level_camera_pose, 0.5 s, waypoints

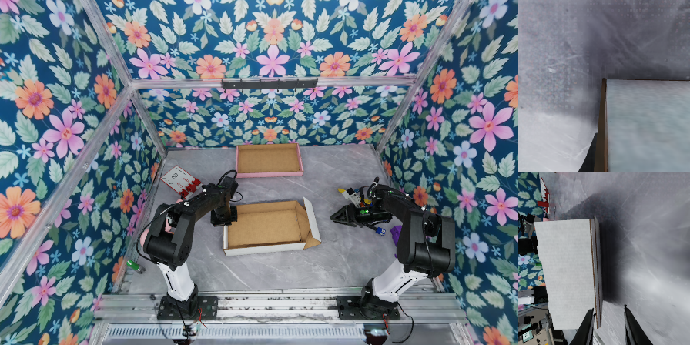R 290 827 402, -80 59 14, 60 80 3, 29. L -150 885 409, 0 100 1, 99 0 10, 10. Camera 910, -1 79 61, 100 2 0
R572707351420559514560580503029 L463721352500600501599500510010

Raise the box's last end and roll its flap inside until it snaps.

R566710351415552514552585503051 L463724352500600502600500510000
